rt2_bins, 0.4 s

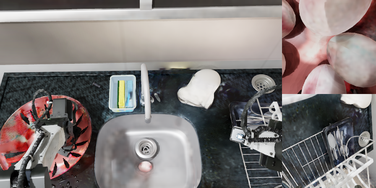R 276 -283 312, 47 -3 -88, 85 -26 46, 56. L 381 281 24, 16 17 -97, 90 -42 8, 52. Camera 77 19 912, 49 0 -87, -2 -100 -1

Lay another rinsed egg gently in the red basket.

0 128 128 128 128 128 128 103 125 125 164 128 128 120 114
